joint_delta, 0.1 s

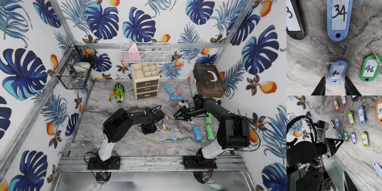R joints -1 91 59 -62 -58 3, 256 -167 158, -3 85 -52, -12 -52 -84, 33. L joints -55 116 76 -54 -1 -67, 203 24 16, -3 8 -100, 22 -97 -8, 33. Camera -131 62 892, 62 -1 -79, -1 -100 0

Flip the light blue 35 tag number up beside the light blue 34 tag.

R581470497485665410499 L504469522449503504499
